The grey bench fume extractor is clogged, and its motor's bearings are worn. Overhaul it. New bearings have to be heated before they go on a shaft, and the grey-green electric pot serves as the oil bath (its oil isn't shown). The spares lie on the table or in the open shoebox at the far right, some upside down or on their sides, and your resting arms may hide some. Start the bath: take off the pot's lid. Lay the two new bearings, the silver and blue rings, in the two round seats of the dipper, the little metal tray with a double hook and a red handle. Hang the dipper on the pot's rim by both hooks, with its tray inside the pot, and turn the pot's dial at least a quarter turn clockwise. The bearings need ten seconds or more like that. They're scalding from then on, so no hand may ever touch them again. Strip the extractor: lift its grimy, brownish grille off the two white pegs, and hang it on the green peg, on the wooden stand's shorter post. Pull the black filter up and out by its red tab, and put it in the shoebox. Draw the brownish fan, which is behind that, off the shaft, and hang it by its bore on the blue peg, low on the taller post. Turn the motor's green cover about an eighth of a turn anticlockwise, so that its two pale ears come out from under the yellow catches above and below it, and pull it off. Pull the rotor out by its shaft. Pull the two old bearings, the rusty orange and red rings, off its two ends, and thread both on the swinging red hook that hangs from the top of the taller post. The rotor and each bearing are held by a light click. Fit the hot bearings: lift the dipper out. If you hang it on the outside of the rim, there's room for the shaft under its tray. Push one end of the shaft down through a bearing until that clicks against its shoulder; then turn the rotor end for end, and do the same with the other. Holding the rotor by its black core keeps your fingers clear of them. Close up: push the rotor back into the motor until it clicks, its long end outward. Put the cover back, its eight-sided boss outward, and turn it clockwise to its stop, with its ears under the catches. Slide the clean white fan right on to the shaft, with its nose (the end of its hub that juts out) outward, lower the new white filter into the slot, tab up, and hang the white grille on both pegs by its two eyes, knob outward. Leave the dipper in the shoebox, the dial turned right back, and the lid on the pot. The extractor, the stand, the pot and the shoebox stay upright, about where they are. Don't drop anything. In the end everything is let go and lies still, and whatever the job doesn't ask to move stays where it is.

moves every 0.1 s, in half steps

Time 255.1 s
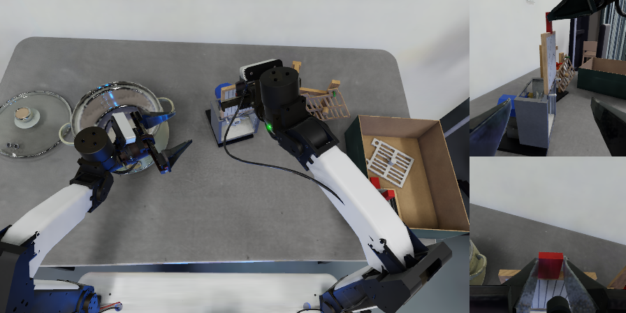C564 R513632361471543586595498532024 L478655341586504551551500414083

R494488500
R497490500
R500494500
hold
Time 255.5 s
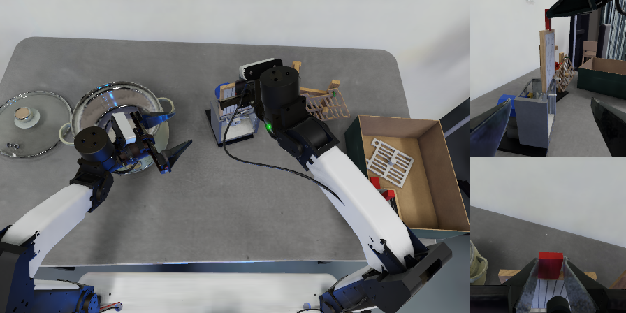C564 R513631361471541586594498533024 L478655341586505551551500414083

hold
hold
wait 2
R499506501
R500512503
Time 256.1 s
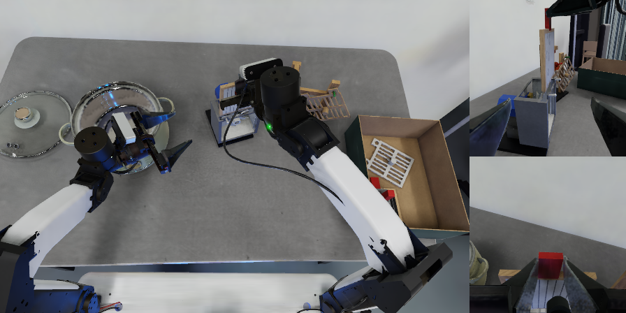C564 R513631361471541587594498533024 L478655341586505551551500414083

R500514503500502500490
R501514501
R501514501
R500516500
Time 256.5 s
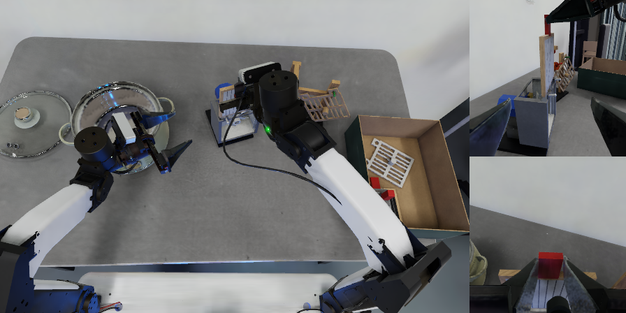C564 R513634361471541586594498533024 L478655341586505551551500414083

R500518500
R500516500
R501516501
R501516501
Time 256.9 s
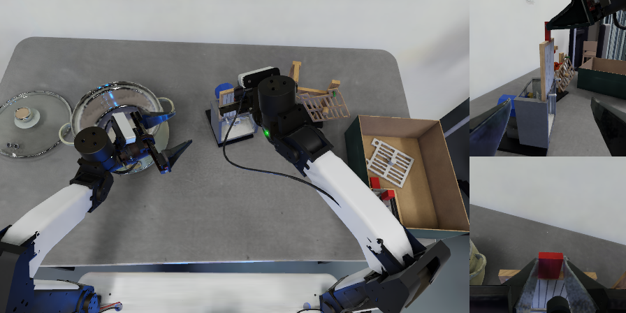C564 R513637361471540587594498533024 L478655341586505551551500414083

R500518500
R500518500
R500510500
hold
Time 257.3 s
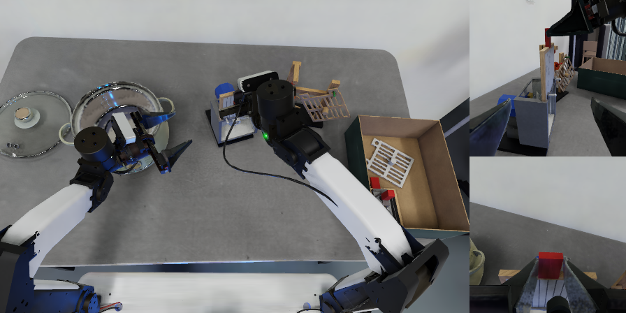C564 R513639361471541587594498533024 L478655341586505551551500414083

hold
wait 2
R500520500
R500540500
R500556503
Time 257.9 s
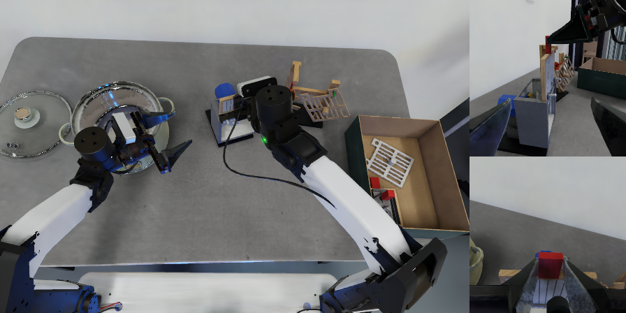C564 R513644361471541587595498533024 L478655341586505551551500414083

R500560503
R500560503
R500556503
R500538503
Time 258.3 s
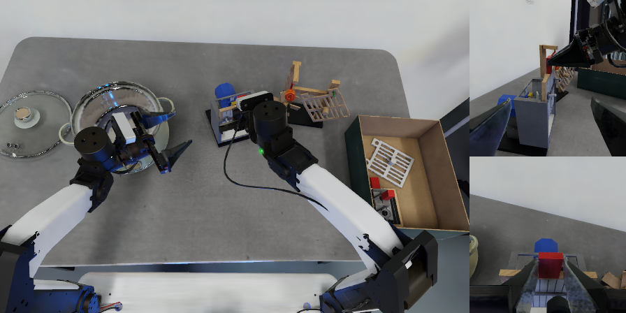C564 R513654361471540587595498532024 L478655341586505551551500414083

R500534503
R501534504
R501536504
R500532503
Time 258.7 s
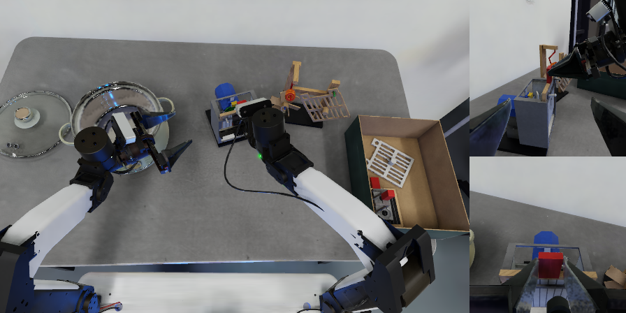C564 R513660361471540587595498532024 L478655341586505551551500414083

R500518503
R500516503
R500518503
R500522503
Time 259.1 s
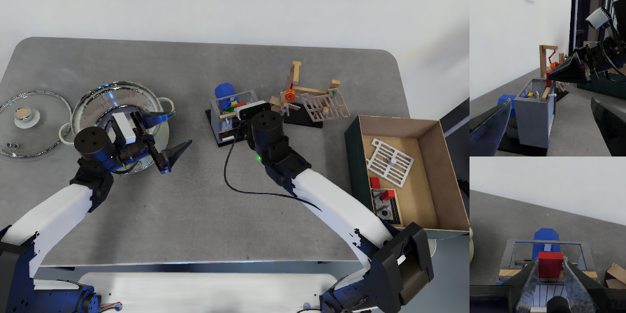C564 R513662361471540587595498532024 L478655341586505551551500414083

R499518501
R499516501
R500518503
R500516503
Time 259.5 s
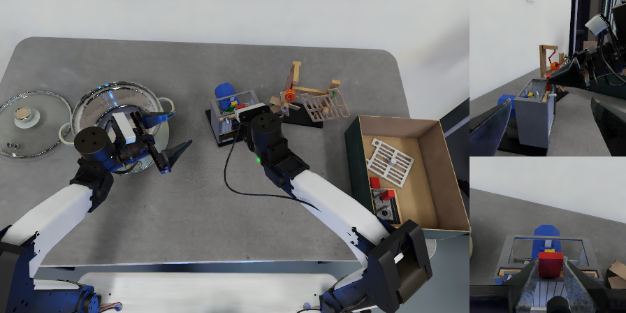C564 R513664361471540587595498532024 L478655341586505551551500414083

R501510501
R500506500499500499515
R500506500499500499515
R500506500499500499513
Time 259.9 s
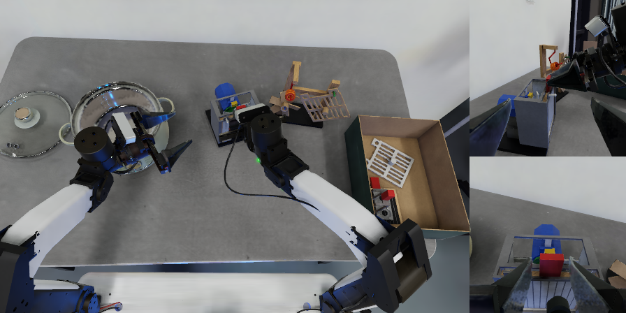C564 R513665361471540587595498532036 L478655341586505551551500414083

R500508500
R500508500
R500506500
R500506500
R500504500
